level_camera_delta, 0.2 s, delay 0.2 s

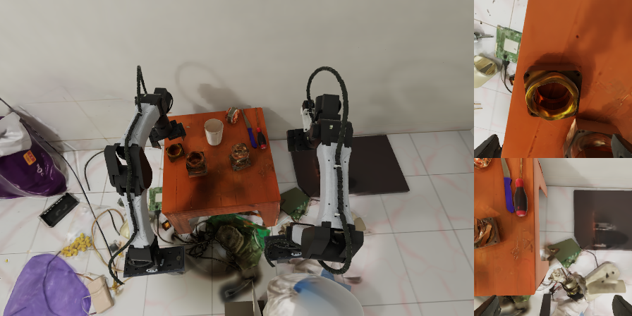R 205 683 436, -4 88 47, 100 0 9, 93. L -283 843 537, 1 100 2, 91 -1 40, 92. Camera 945, -2 88 48, 100 2 0

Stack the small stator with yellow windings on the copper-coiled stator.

R500500500500500500500 L499525502496501500501
